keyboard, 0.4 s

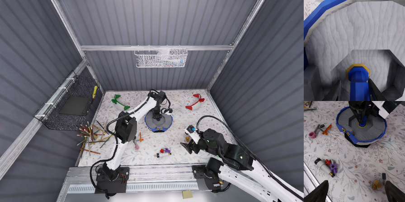R 204 616 217, -54 65 53, 70 0 71, 89. L 45 704 418, 16 99 1, 4 0 -100, 39. Camera 792, -1 77 64, 100 1 0

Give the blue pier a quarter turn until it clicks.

R> w1 L> x1
